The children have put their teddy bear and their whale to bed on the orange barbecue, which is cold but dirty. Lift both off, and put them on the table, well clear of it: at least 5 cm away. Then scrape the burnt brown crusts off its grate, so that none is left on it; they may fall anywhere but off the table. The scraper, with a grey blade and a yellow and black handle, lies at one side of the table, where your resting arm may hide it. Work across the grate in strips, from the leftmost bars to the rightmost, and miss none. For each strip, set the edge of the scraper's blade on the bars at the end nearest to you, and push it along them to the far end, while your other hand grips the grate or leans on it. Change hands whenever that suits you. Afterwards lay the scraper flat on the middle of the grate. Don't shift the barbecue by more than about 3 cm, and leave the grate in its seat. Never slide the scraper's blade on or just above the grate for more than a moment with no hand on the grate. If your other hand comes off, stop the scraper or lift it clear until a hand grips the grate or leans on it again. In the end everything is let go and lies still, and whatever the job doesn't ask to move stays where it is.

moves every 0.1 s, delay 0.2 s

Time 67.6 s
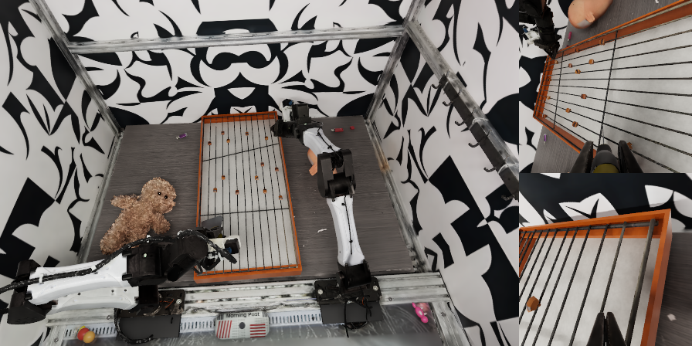C556 R508727462439556556579550536000 L470699335548554569523568430020

R505524495494502497500 L516498542513521495490
R505524495493502497500 L515496545514522494490
R506524495493502497500 L510497550515522495490
R506524495493502497500 L508497555516523495490
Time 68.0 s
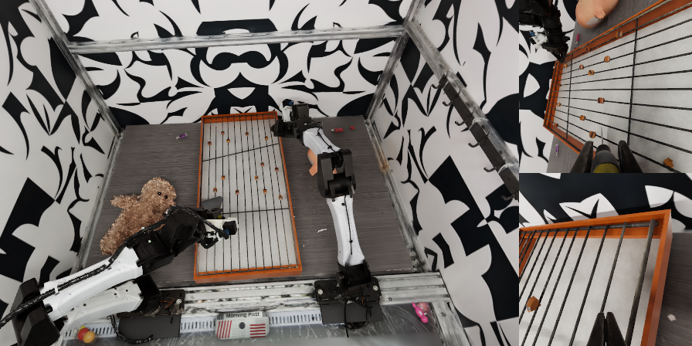C556 R508727462439556556579550536000 L468702352551550570517573434020

R505524495494502497500 L504499558515522495490
R505524495494502497500 L502500559514521495490
R505524495493502497500 L501501559511519496490
R506524495493502497500 L500503559509517496490
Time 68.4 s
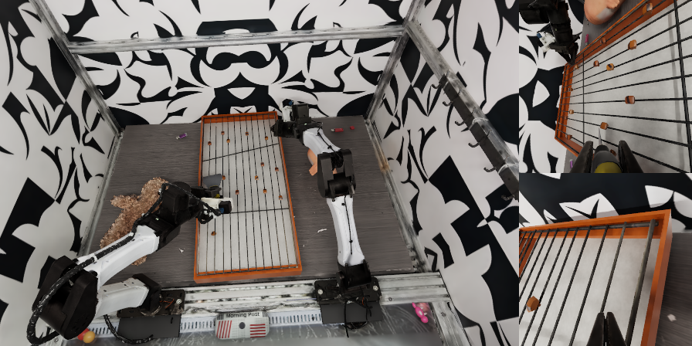C556 R508727462439556556579550536000 L464706374557545569511579440020

R506524495494502497500 L500505559507515496490
R505524495493502497500 L498508560506513496490
R505524495493502497500 L498510561504511496490
R505524495493502497500 L498512561502509496490
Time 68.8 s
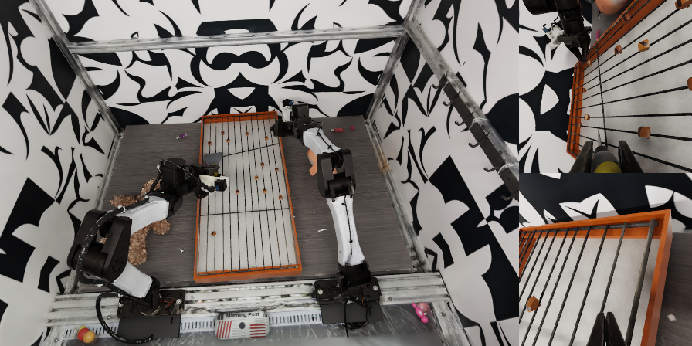C556 R508727462439556556579550536000 L461708394561540568507583445020

R506524495493502497500 L499508562502508496490
R505524495494502497500 L499505564504507497490
R505524495493502497500 L494483551509506498490
R505524495493502497500 L491462538515506498490
